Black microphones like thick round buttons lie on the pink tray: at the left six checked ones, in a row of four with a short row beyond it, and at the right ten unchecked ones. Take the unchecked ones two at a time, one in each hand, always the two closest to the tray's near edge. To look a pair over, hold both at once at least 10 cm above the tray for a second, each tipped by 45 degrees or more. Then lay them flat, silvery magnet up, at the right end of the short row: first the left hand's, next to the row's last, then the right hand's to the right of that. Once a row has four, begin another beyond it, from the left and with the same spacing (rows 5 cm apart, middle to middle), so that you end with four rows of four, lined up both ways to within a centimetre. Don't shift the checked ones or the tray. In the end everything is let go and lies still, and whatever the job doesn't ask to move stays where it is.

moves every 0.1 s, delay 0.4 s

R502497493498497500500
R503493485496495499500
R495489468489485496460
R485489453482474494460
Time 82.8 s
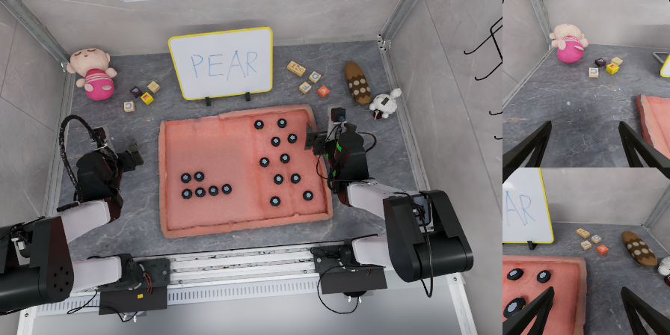C572 R554680344488538592599500513093 L401687331482548586598501520094

R474503432472464488474
R466518417464457484493
R466532404459455477500
R471538396457456473500
R478536403463461474500
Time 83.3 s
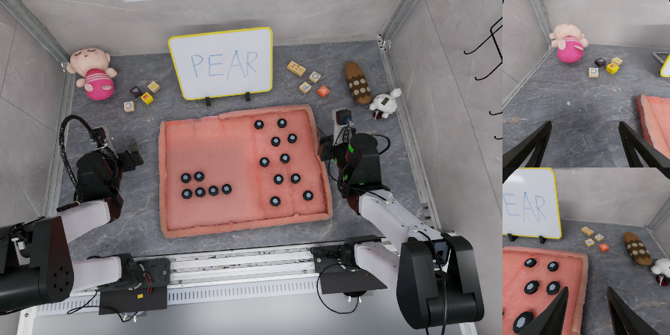C572 R555674336479544587597497524053 L401687331482548586598501520094

R486530414470467477500
R497535437477478483500
R504539456482487487500
R505532474488493493500
R501524482492495497500
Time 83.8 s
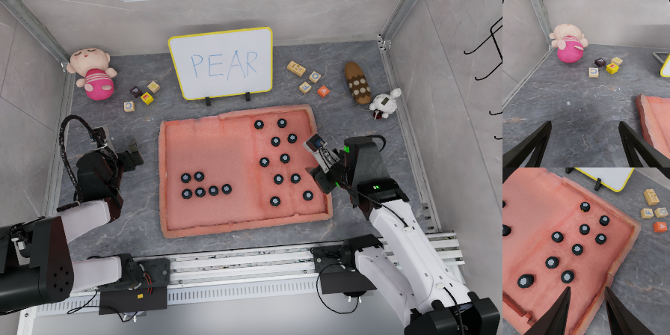C572 R543679307462580547571494570048 L401687331482548586598501520094

R499510491497497499500
R497502496
R497500498
R498501497
R499501497
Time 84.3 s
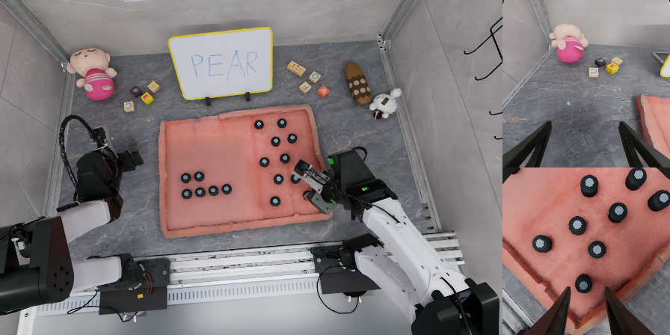C572 R543691293467591524560501580048 L401687331482548586598501520094

R499501497
R499500497
R499500498
R499500498
R500500498
hold
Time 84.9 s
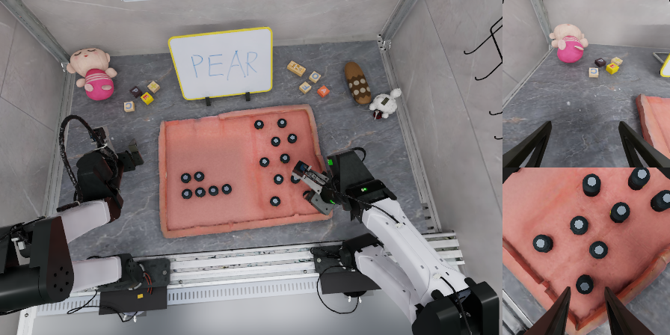C572 R543691293466591524559500581048 L401687331482548586598501520094

R501501499501500500500
R502502499503500500500
R500513497500500500500
R499523498498500500500
R498522501
R497516504
R496506507503500502500 L513495498500505499500
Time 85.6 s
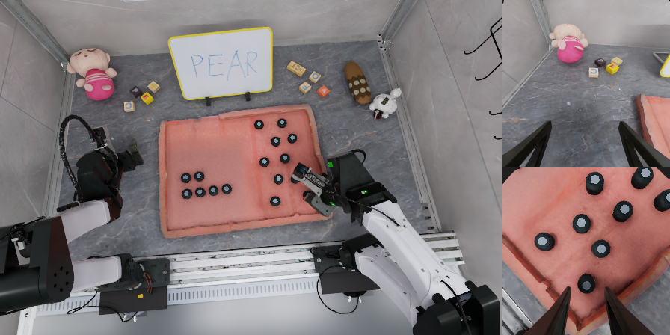C572 R543692291466591525558500581048 L401687331482548586598501520094

R497504506 L526490496500509498500
R498504503501501501492 L544487488497515498500
R499504501500501501492 L559486483494520498500
R500504500499501500492 L568485480492522499500
R500504498498500500495 L570487479489523500500
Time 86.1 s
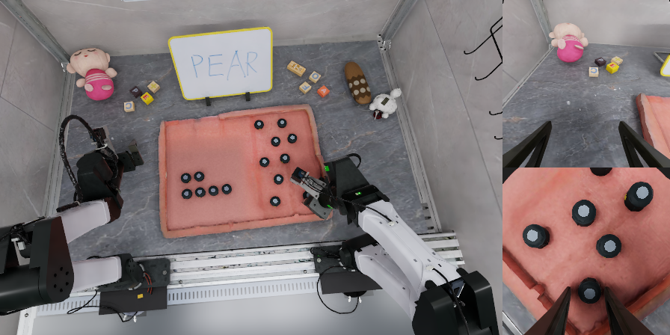C572 R543698291466591523558501582048 L402687330483549586598501519094

R500504498498500500481 L571491476486523501500
R500503498498500500483 L571490474486523502500
R501502498498501500491 L571498471484523504500
R501502498498501500493 L569506468481522506500
R499490502501500501493 L567506468482521507460
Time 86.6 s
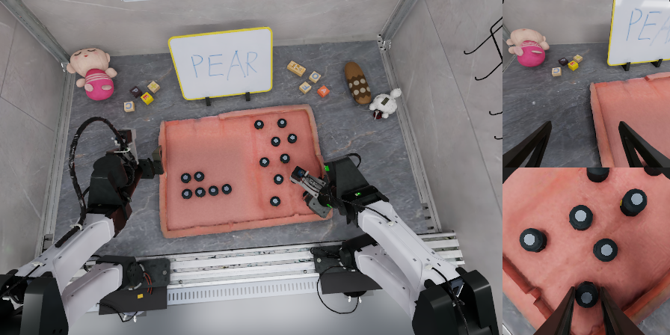C572 R543698292466591525558499582036 L424680325504551586600500495094

R497477507504500502492 L566504470484521508460
R500469508504501502490 L567503470486522507473
R501462509504503502490 L569502470487522507493
R501459519508503507490 L569503470488522507500
R501461526511502512490 L570503471489522508500
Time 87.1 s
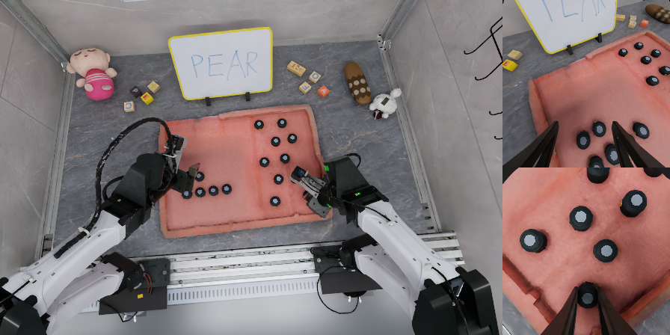C572 R542698292465591525558500582028 L459679312533568565590500456065

R500465536515502521490 L569503471490522508500
R497464545519500529490 L570503471491523509500
R492452560528499536490 L569504470491524510500
R489442568534498540490 L568504469492525510500
R486434570539497539490 L557507472493522510500
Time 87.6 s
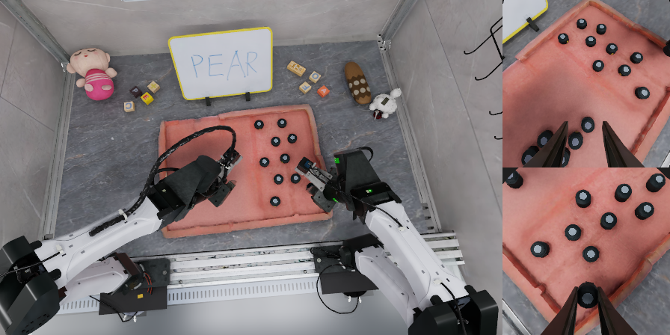C572 R543689296463588530561499579028 L485681302542580544572500431049

R488427569541498538490 L545510474494520509500
R487431556536497531490 L522520481496513509500
R488437542531497524490 L505528487498508508500
R491448526524497515490 L495524496498503506500
R495458515518498508490 L493519503499501504500
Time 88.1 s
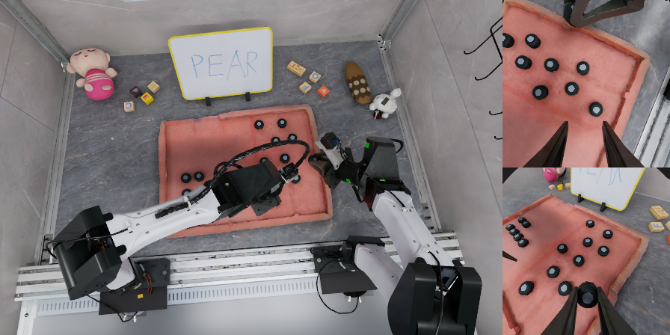C572 R544679317435554553567508574028 L517684291542588521547499411049

R498468509513498504490 L496511504
R499478506509499502490 L498507502
R500482505508499501490 L499506502
R500484505507500501490 L498506502
R500487504505500501490 L498506502
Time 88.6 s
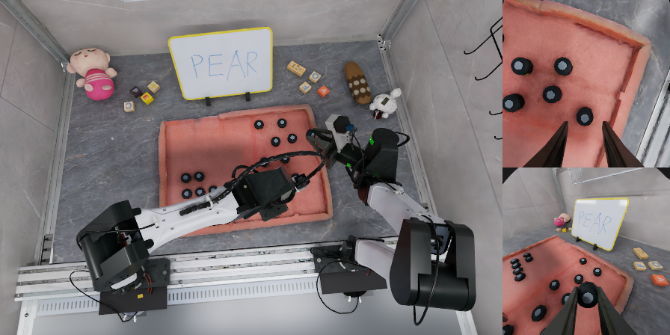C572 R541668328426525562565507575028 L520690287537591516540499408049

R501490503504500500490 L498506502
R501493503 L498505502
R501495502 L499503501
R501495502
R501497501
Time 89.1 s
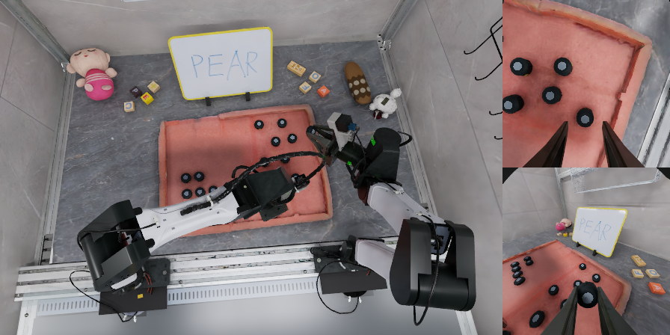C572 R541664329425519563564503576028 L520691287537591516539500408049

hold
hold
hold
hold
hold
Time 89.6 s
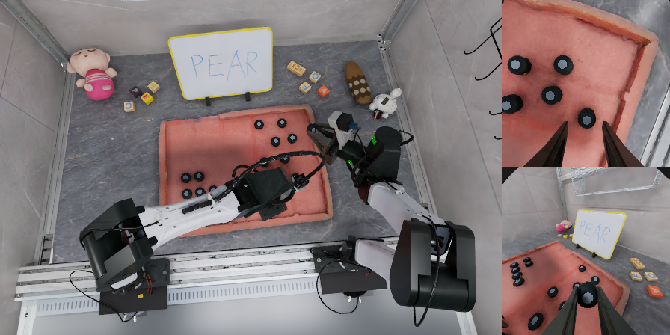C572 R541663330424518563564502577028 L519692288536592516539500408049

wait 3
L504507495
L507514491500502500500
L505519496500501500500
L501522502500499499500
L500515502
L501507502
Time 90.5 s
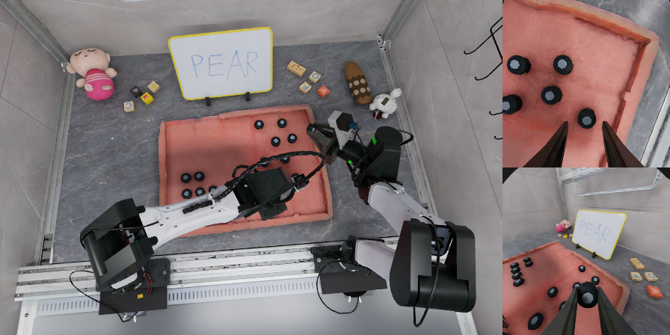C572 R541663330424518563564502577028 L519692288536592515539500408049

L503503500501500498492
L501503499500500499492
L500503499500499500491
L500504498500500500495
L499504498499500500481
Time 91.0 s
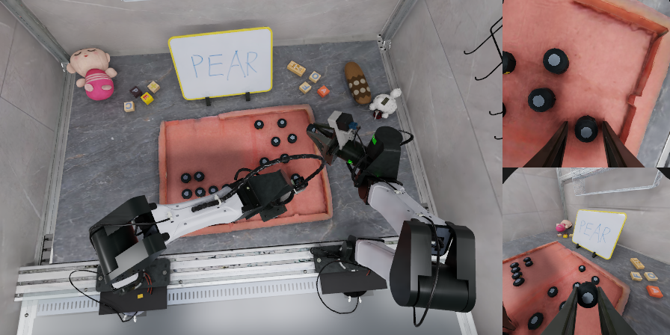C572 R541663330424518563564502577028 L520698288536592515539500408047

L499504498499500501483
L498504497499500501491
L498504497499500501493
L502487500500500499493
L506469503501500496493
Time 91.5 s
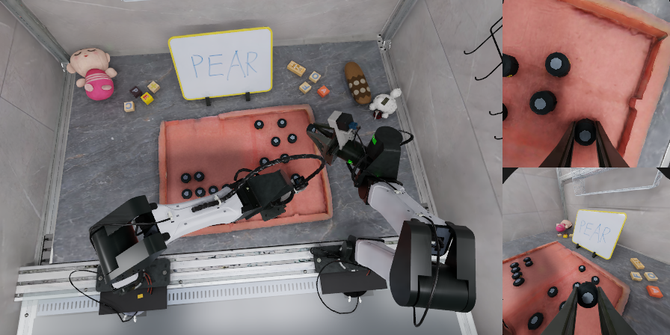C572 R541663330424518563564502577028 L520698288538591517539501408029

L505460503501500496490
L505451503502499496490
L499448506505499488490
L492449508507499482490
L480444517513499470490
L475438528519498461490
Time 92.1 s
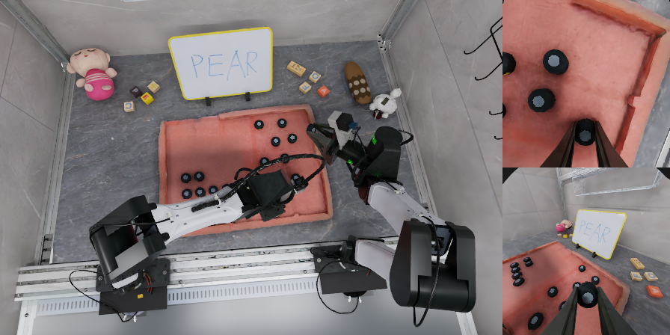C572 R541663330424518563564502577028 L520698288536592515539500408028

L476427538525498452490
L483414543530499445490
L489408542533500444490
L490407538534501446490
L497420529530503457490
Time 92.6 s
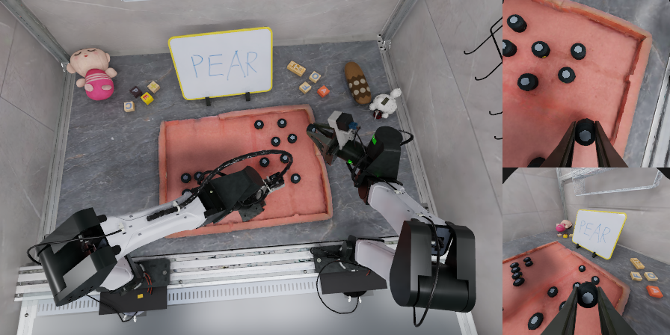C572 R541663330424518563564502577028 L506689289552583521543496410028

L501432522525503467490
L506444515520502477490
L505458510514501485490
L504467507511500490490
L502471506509499492490
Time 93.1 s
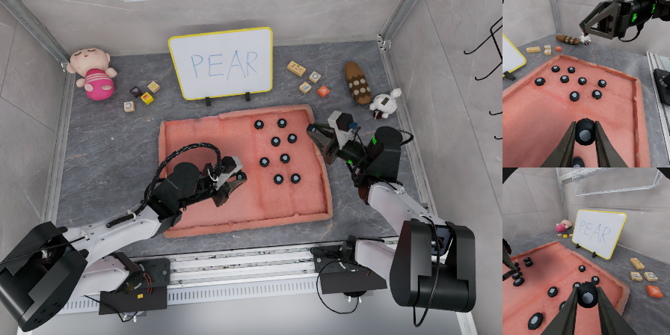C572 R541663330424518563564502577028 L496675302582540540546494412028

L501476506507499494490
L501478505506499494490
L501479505506499495490
L501481505506499495490
L500484504504499496490
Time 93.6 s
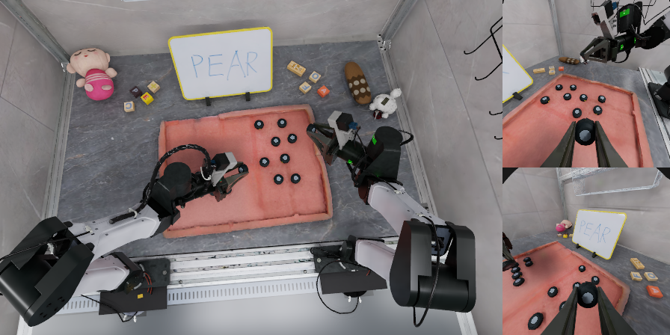C572 R541663330424518563564502577028 L497669304587526542544497410028

L500487503503499497490
L500490502
L501492502
L501495502
L501497502
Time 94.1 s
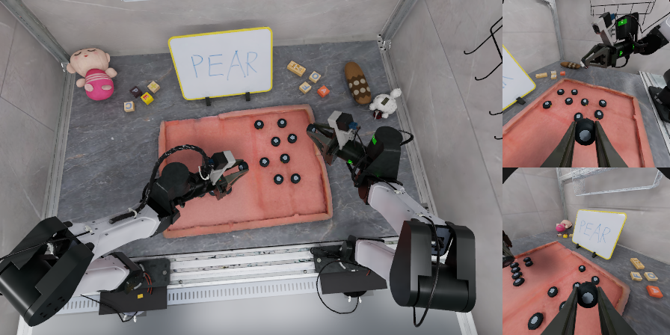C572 R541663330424518563564502577028 L497666305587522543545498411028

L501498502
hold
hold
hold
hold
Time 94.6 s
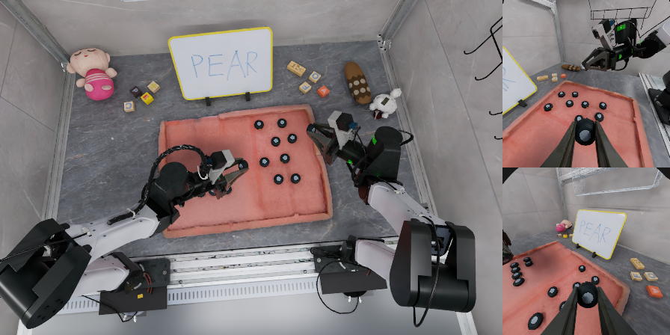C572 R541663330424518563564502577028 L497664305588520544545499411028

hold
L499494501500502502490
L498486503501503504490
L488498504496504514490
L479517502490506524490
L470549501482507537490
L464575498474507546490
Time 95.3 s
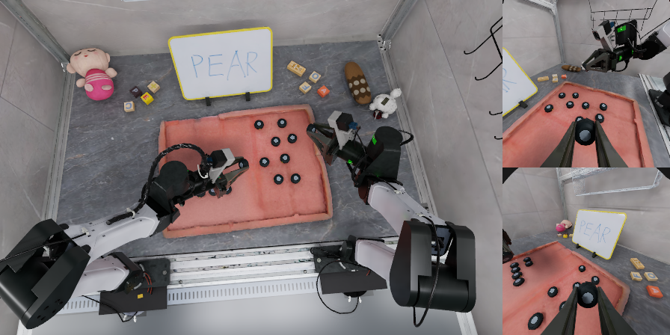C572 R541663330424518563564502577028 L497662306587520544545499411028

L461584492472509550490
L457586486470509552490
L456579482473509548490
L456569481476508544490
L462563477481507534490
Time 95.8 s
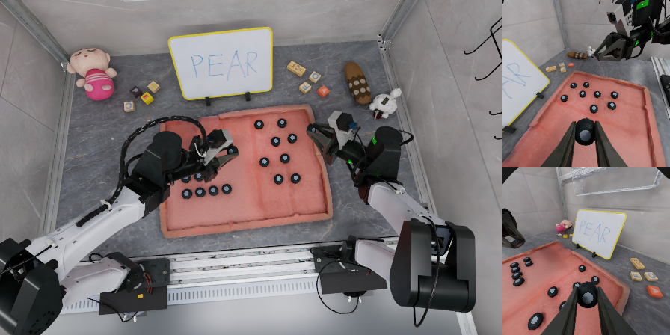C572 R541663330424518563564502577028 L490662315579546541544505410028

L468560475484506525490
L476552476488505516490
L484546481491504510490
L488538483492503507490
L492531487494502505490
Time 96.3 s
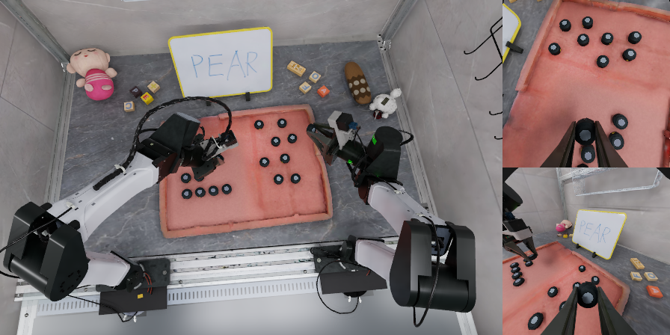C572 R541663330424518563564502577028 L478683315548585522537503407028

L494522489495502504490
L494519489495502503490
L494518487494502503490
L493519487494502503490
L493519486494502503490
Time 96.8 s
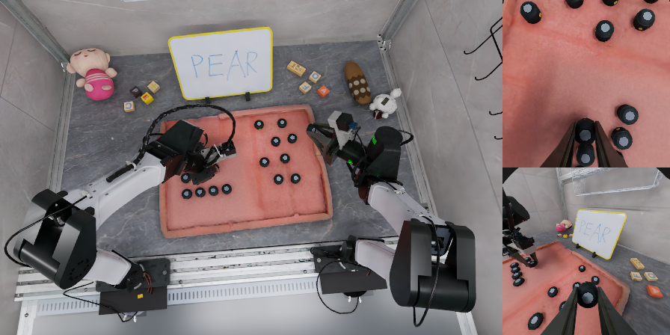C572 R541663330424518563564502577028 L475693312541590517534502406028

L493519486494502504490
L494516487494502503490
L497509491496501502490
L498504494
L499502496
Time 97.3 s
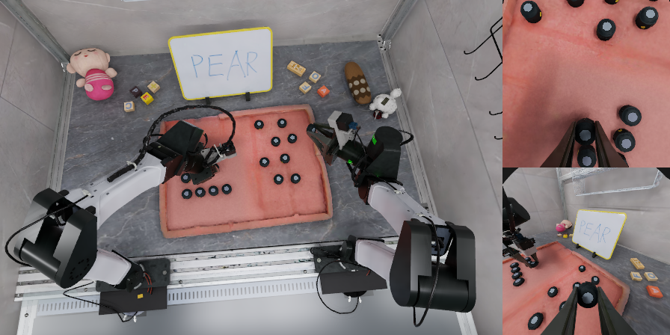C572 R541663330424518563564502577028 L474694312540590516534502406028

L500501497
L500500498
hold
hold
hold
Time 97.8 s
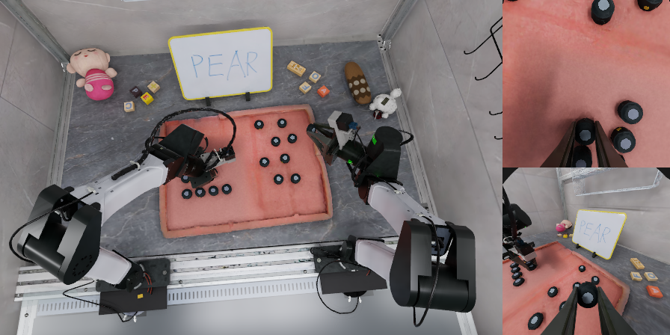C572 R541663330424518563564502577028 L473697310538592513533499406028

hold
R493494501501499497490 L501501500500500499516
R487488502501498494490 L501503499500500499516
R467498496496494487490 L503486504502500498512
R451515488489490481490 L506468511505500497500
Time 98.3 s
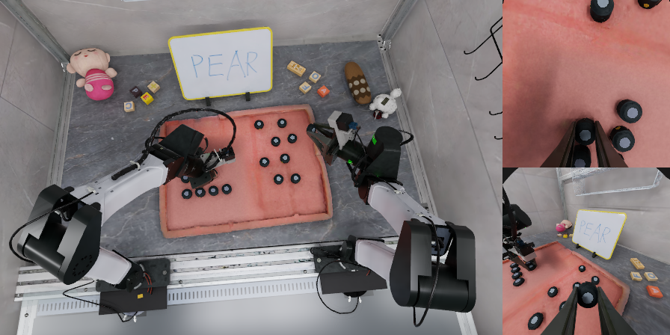C572 R541663330424518563564502577028 L473697309538592512533499406028

R437542479480486474490 L506456511506500496500
R435561475474486467490 L505446511507500496500
R436567474474486462490 L489455500504498496500
R439566472477486459490 L472469491500495496500
R442561471482486458490 L444479488499490496500
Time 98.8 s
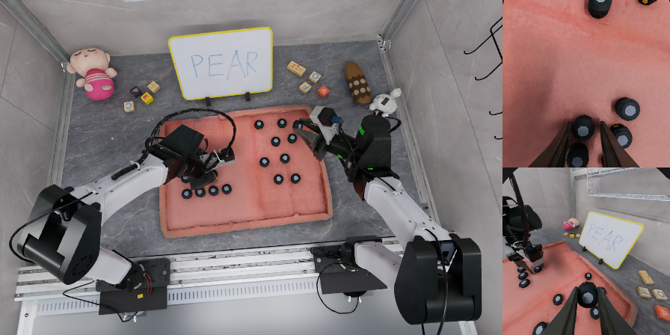C572 R527657329420525554554494584028 L473696309537592511533498406042

R444556470486486457490 L426484487500487495500
R452553472490487459490 L420487488502486495500
R462551474492488462490 L424489491504488495500
R483548482494493470490 L446494492504494496500
R496544488496496478490 L465497493504498496500
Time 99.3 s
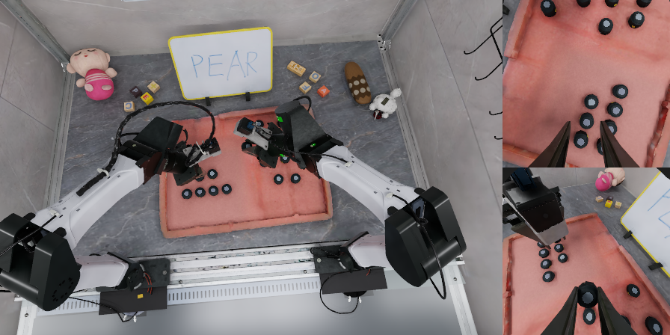C572 R494672319428566522527498596028 L462684309540590517542498409042

R512545488495498484490 L485501496502502498500
R516546486494499488490 L496503499501503499500
R515539489495499491490
R512534491496500493490
R508525495498500495490
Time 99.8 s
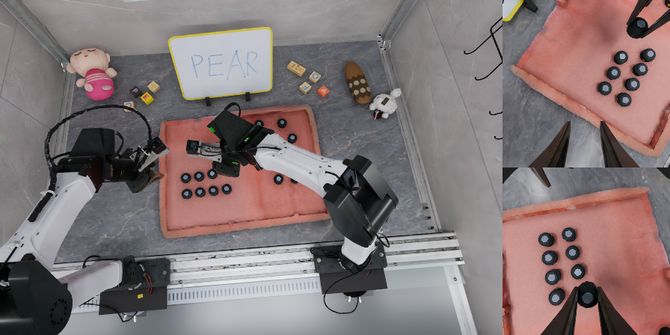C572 R476685313450586508511498599028 L435683307540588526559498419042

R506518496499500496490 L500499502
R506517496498499496490 L500499502
R507517495498499496490
R507517494498499495490
R507517494497500495490
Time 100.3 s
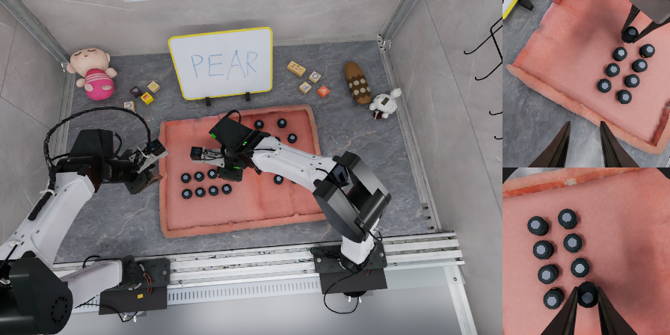C572 R478693311456590505511500599028 L434684306541588525557497418042

R507515495498500496490
R506511495498500497490
R503505497
hold
hold
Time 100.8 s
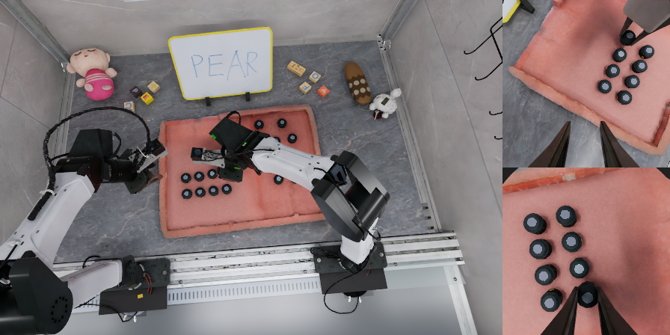C572 R479694311456590505511500599028 L434684307541587526556498417042

hold
hold
R499500500500499500515
R499501500500499500515
R495482503502500502512
R491462507504500505500
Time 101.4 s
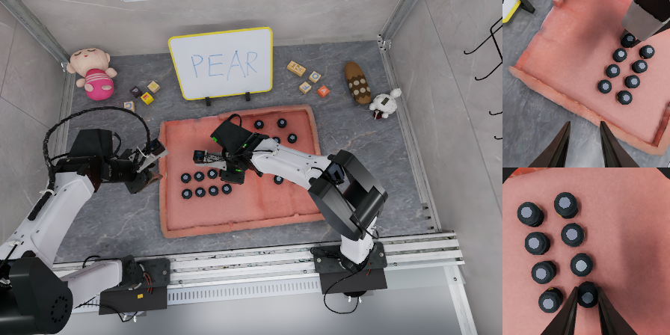C572 R480697310459591503511502599028 L434684307541587526556498417042

R493448506504500505500
R497439504503500504500
R519453501502505501500
R539471501501510499500
R564486497500516497505
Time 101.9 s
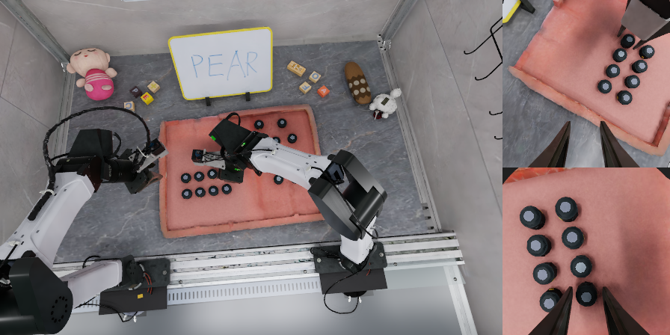C572 R479695311458591504511501599042 L434684307541587526556498417042

R578491497499521497505
R584491496500524499500
R582489497501525502500
R580495495501525503500
R577501495500524504500
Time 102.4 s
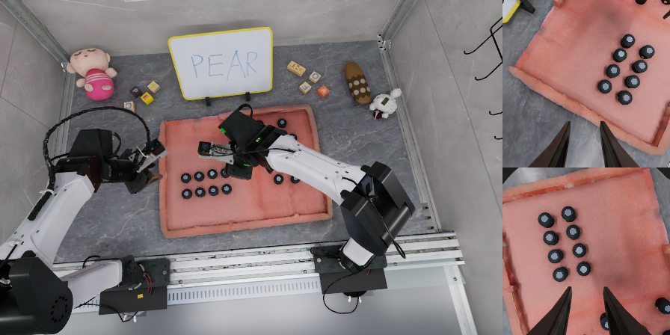C572 R489684310459591509518498598046 L434684307541587526556498417042

R565508495500521503500
R553512497501517503500
R531519497500510502500
R515524498498505502500
R500518499499500503500
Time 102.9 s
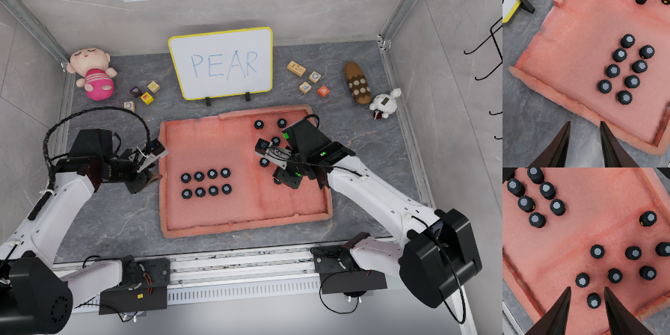C572 R520683307464591520545498589047 L434684307541587526556498417042

R494511500501498503500
R493503500502498504500
R494499501502499504500
R495498500501499504500
R496498499501499503500
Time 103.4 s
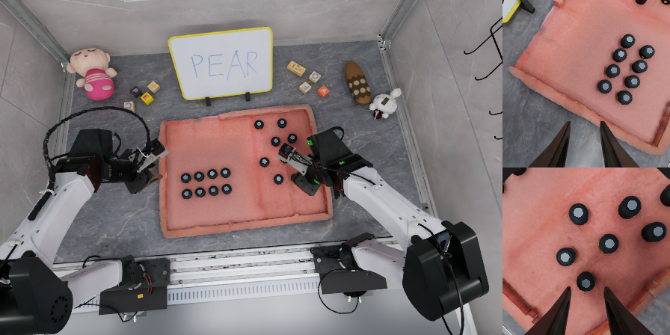C572 R535693305469593522559501581047 L434684307541587526556498417042

R496499498500499503500
R497499498
R497499498
R498499499
R499498500
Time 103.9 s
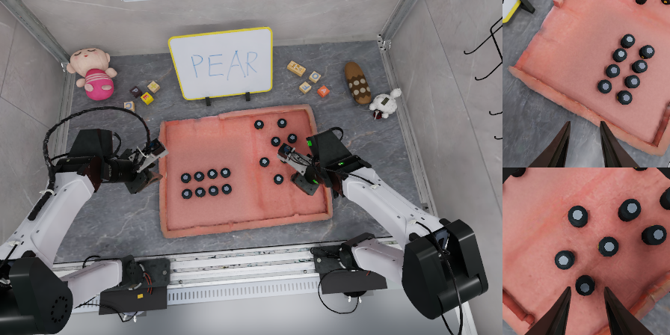C572 R535693306468592523558500581047 L434684307541587526556498417042

R500498500
hold
hold
hold
hold
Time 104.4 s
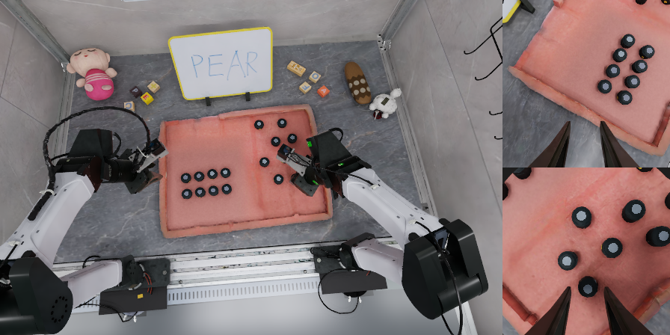C572 R534693305466591522558502582047 L434684307541587526556498417042

hold
R504506501500501500500
R507512502500502500500
R503517501
R498518501500499500500
R496514501
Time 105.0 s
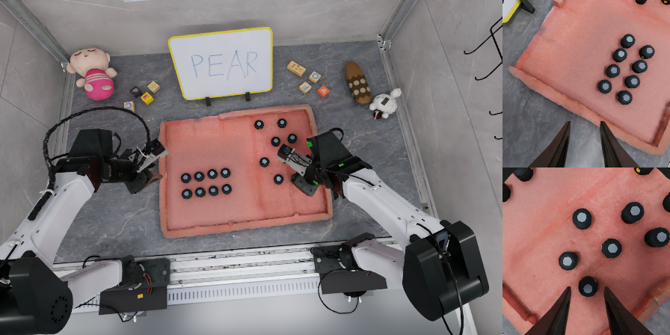C572 R534693305466591523557501582047 L434684307541587526556498417042

R497508502
R497504502501499500493
R498504500500500499493
R499504499499500499492 L504500499500501500500
R500504499499500499495 L508500499500502500500
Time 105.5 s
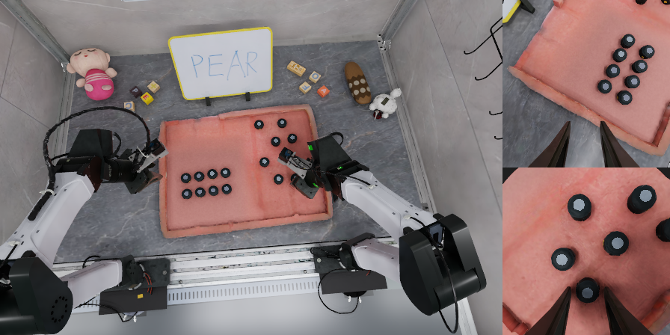C572 R535698305466591523558501581047 L434684307541587526556498417042

R501504499498500499481 L520494499502503501500
R501504498498500499483 L531488499504503501500
R501504496498500499491 L551484503503503501500
R502504496498500499492 L562482508503501501500
R499491501500500500492 L570482510502499502506
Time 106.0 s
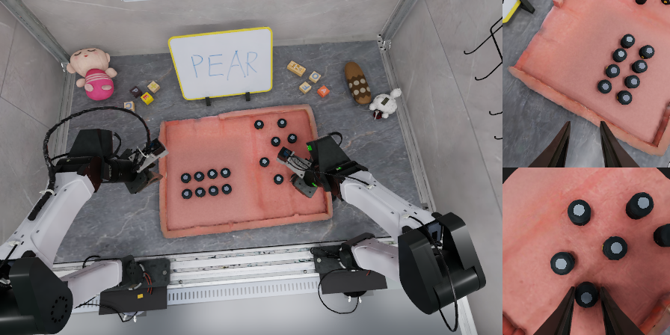C572 R534698306465590525557500582032 L435684307542587525556498417042

R497477506503500501492 L572482513503496502506
R500468507503501502490 L572487511502495502500
R503460510504503502490 L572489509502494501500
R509462512508504507490 L573493510502494501500
R516469511510505512490 L575494510503495501500
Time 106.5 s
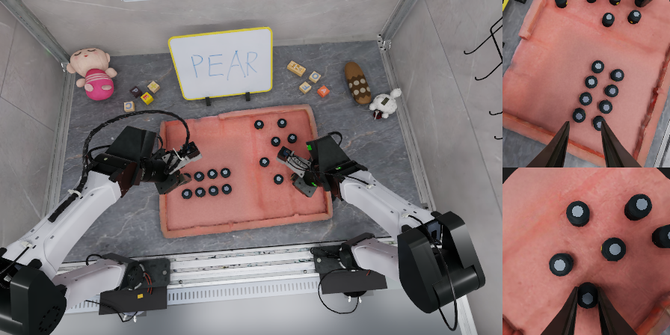C572 R534698306465591524557500582028 L459680304543588520545498411046

R525464521517507521490 L576497510503495501500
R528456530524506529490 L577500509504496500500
R528447543532506535490 L574503506503496501500
R525441549537505537490 L573505504502497501500
R522437548540503536490 L563507504502497501500
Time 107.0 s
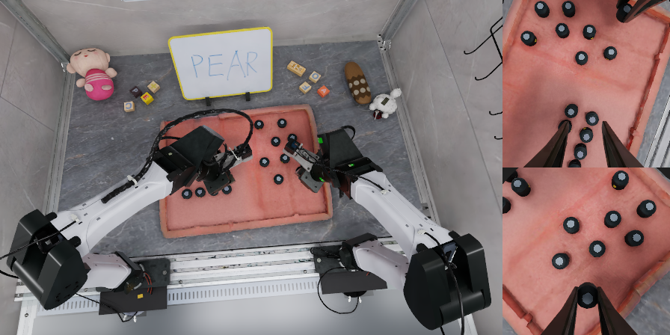C572 R538689308461587531562500578028 L489681303540590516542497409048

R520431547543502534490 L552508503502498501500
R515436538538500526490 L528517501502497503500
R510441529533499519490 L512524500501497503500
R501449518525497510490 L501520504502496502500
R495461510518496505490 L498515510503496501500
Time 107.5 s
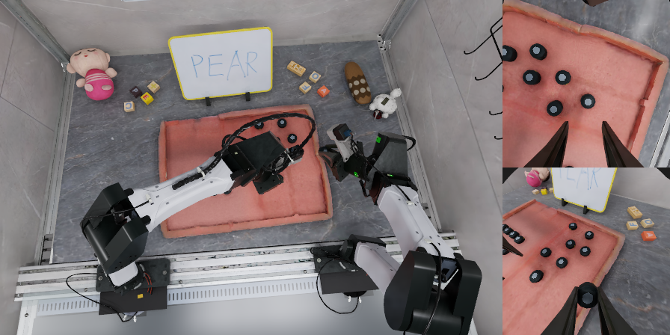C572 R552679320444558559575506566028 L517685303539591515541497409048

R496470505513497502490 L499509510503496500500
R499479503509498501490 L501505509503497500500
R499484502507499500490 L501503507503498500500
R500487502506500500490 L500504506503498501500
R500487502505500500490 L500504506503498501500
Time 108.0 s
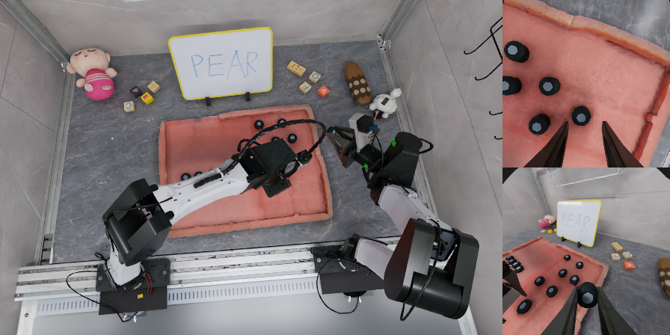C572 R556667331435523573576506565028 L522692303536592514542497409048

R500488502505500500490 L500504506503498501500
R500489501504500500490 L500503504
R500491501504500500490 L500502503
R500493500
R500495500
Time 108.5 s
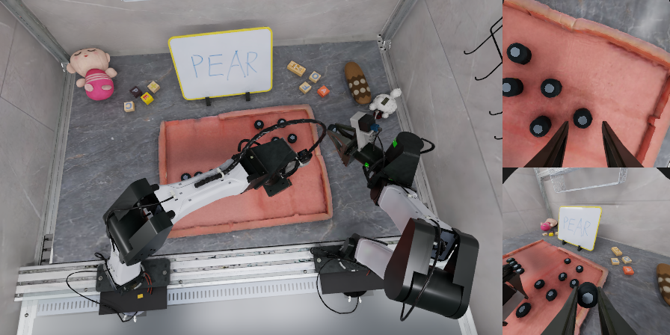C572 R556665331435520573575504566028 L523693304536592516543498410048

hold
hold
hold
hold
hold
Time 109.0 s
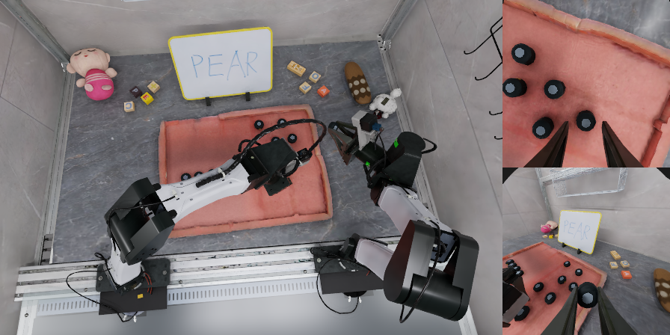C572 R556662331435517574575502566028 L523693305535592518544500410048

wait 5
L500506499
R501502500 L500512499
L500517499
L501519501
L502511502
L503504503
L501504501500500499492
L500504500499500500492
